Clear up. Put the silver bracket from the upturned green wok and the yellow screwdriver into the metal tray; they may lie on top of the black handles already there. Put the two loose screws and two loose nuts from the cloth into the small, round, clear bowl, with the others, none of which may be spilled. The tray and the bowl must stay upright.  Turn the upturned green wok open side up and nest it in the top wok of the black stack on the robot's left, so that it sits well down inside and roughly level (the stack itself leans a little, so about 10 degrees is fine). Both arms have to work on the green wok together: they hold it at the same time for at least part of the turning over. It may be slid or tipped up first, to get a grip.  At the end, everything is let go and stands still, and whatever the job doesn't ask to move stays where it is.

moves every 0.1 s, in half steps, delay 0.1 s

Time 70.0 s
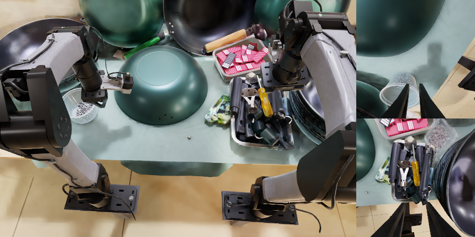C560 R564628345516596522599484498044 L436653353499600499519499402021

L586480464500518500500
L567480467500514500500
L562480469502512501500
L568482466502512501500
L585480461502518501500
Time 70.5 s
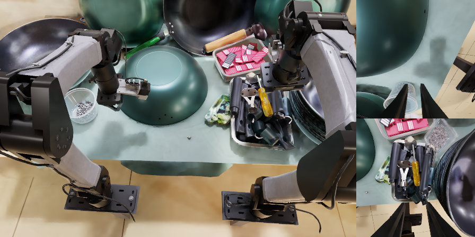C560 R564628345516596522599484498044 L450653349499600499505499400026

L562480469503512499500
L556480470503510499500
L562480469503512499500
L583480465503518499500
L564480470503512499500
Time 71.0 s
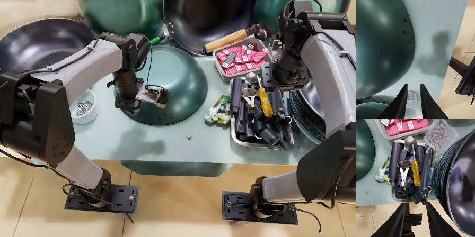C560 R564628345516596522599484498044 L464653345499600499490499400026

L561480475503510499506
L568480479503512499506
L586480476503518499500
L567482483500512500500
L565484484500512500500
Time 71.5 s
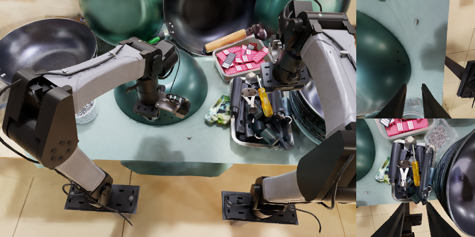C560 R564628345516596522599484498044 L477653340499600500477500403031

L568482482500512500500
L586482476500518500500
L566482478500514500500
L563492479500514500500
L564500477500518500500
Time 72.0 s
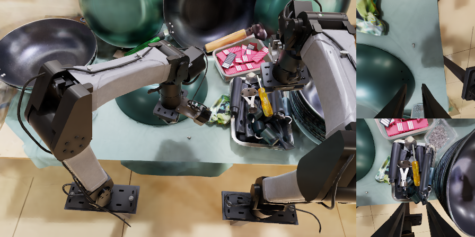C560 R564628345516596522599484498044 L492653337499600500463499407031

L580504474500524500500
L572526479501524498500
L557546489505520496500
L544558495506516494500
L532548497503512495500
